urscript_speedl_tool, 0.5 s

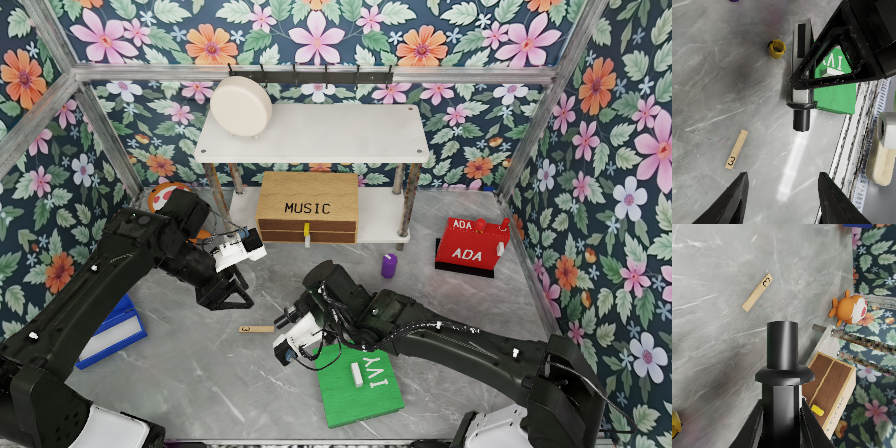R -62 704 371, -55 70 45, -55 -71 43, 24. L -171 651 373, 60 80 -1, 36 -28 -89, 52. Camera 883, 1 76 65, 100 -1 0

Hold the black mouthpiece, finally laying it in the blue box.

speedl(in_tool([0.000, -0.003, 0.000, 0.01, -0.01, 0.02]), a=5) # right
rq_move(219) # right
speedl(in_tool([-0.003, 0.019, 0.042, -0.05, -0.05, 0.05]), a=5) # left
rq_move(116) # left
